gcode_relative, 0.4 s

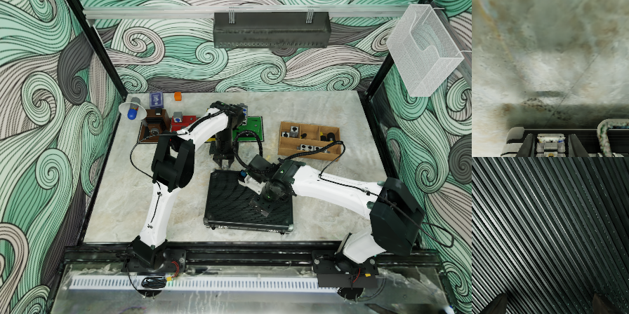R 184 -49 79, 11 18 -98, 83 -56 -1, 68. L 344 87 44, -22 2 -97, -7 -100 0, 26. Camera -136 26 888, 52 2 -85, 1 -100 -2

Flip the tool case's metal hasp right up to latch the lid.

T1 G91 G1 X0.0 Y0.3 Z0.2 A-0.3 B-0.1 C0.0 S68.3
T2 G91 G1 X-0.9 Y0.1 Z-0.6 A0.2 B-0.2 C0.1 S25.0
